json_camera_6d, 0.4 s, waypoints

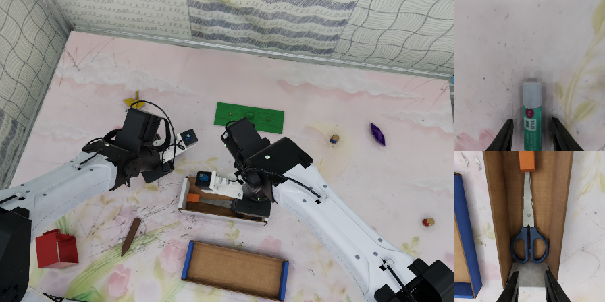R 46 101 690, -12 35 93, 15 -92 37, 27. L -157 13 793, 18 -2 98, 44 90 -6, 42. Camera 767, 1 -35 -94
{"right": {"position": [0.046, 0.101, 0.690], "rotation": [-0.980, -0.188, -0.058, 0.154, -0.918, 0.366], "gripper": 0.027}, "left": {"position": [-0.157, 0.013, 0.793], "rotation": [0.880, -0.443, -0.173, 0.438, 0.897, -0.063], "gripper": 0.042}}

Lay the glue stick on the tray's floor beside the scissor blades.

{"right": {"position": [0.049, 0.093, 0.661], "rotation": [-0.979, -0.191, -0.073, 0.154, -0.923, 0.352], "gripper": 0.027}, "left": {"position": [-0.157, 0.013, 0.793], "rotation": [0.879, -0.444, -0.173, 0.440, 0.896, -0.064], "gripper": 0.042}}
